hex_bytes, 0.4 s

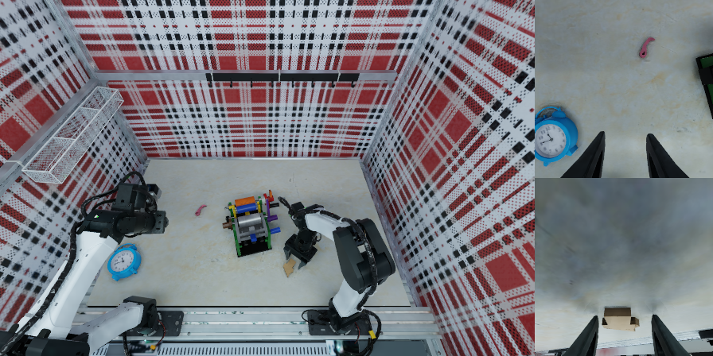R 102 859 317, -21 94 -27, 78 -1 -62, 48. L -354 676 382, 1 86 50, 100 -1 0, 37. Camera 879, 0 76 65, 100 0 0

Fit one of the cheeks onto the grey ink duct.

8018067F98008008007A980080080080080080099D
